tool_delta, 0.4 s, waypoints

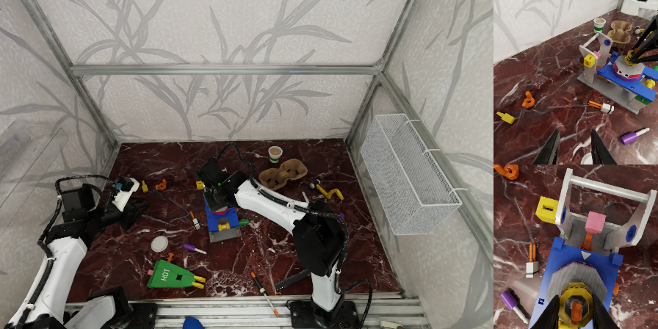R -98 744 454, -24 87 43, 88 0 48, 32. L -326 690 404, 56 50 66, 77 0 -64, 31. Camera 892, 0 78 63, 100 0 0

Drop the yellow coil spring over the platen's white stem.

R500500500500500500513 L500500500500500500501
